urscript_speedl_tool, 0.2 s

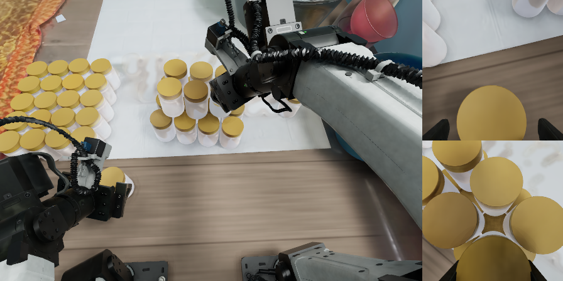R 38 369 317, -36 81 46, 78 -1 62, 55. L -215 471 132, 10 82 56, 98 1 -19, 83. Camera 550, 2 89 46, 100 -2 0

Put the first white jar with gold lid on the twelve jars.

speedl(in_tool([-0.001, 0.000, 0.002, 0.01, -0.01, 0.01]), a=5) # right
rq_move(142) # right
speedl(in_tool([-0.010, 0.009, 0.025, -0.02, -0.04, 0.02]), a=5) # left
rq_move(31) # left
